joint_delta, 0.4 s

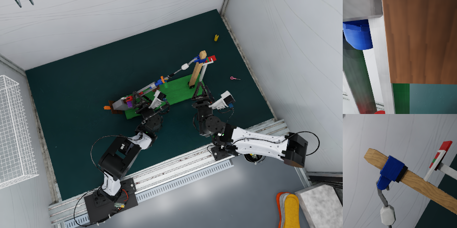R joints 52 51 25 31 69 56, 265 -216 280, 96 -29 4, -11 -47 -87, 58. L joints -54 119 48 67 -62 63, 380 44 124, 99 16 -3, 4 -40 -92, 63. Camera 9 12 1093, 23 -8 -97, -34 -94 0

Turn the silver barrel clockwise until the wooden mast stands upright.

R500500500500500500501 L496496494533483506501
